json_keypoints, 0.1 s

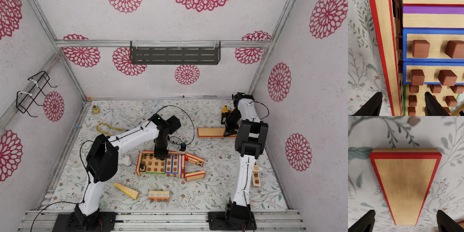R 459 -348 46, 0 26 -96, -100 1 0, 86. L 290 2 77, 1 0 -100, -100 5 -1, 59. Camera -130 -65 890, 63 1 -77, 0 -100 -1
{"right": {"points": [458.3, -379.8, 162.2, 512.0, -348.8, 46.5, 405.6, -347.7, 46.3]}, "left": {"points": [289.1, 1.5, 196.6, 250.5, 4.3, 76.4, 329.4, -0.1, 76.9]}}

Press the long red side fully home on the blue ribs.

{"right": {"points": [458.2, -379.8, 162.1, 512.3, -348.8, 46.5, 405.3, -347.7, 46.2]}, "left": {"points": [292.3, 1.3, 185.2, 253.7, 2.8, 64.9, 332.5, -1.0, 65.5]}}
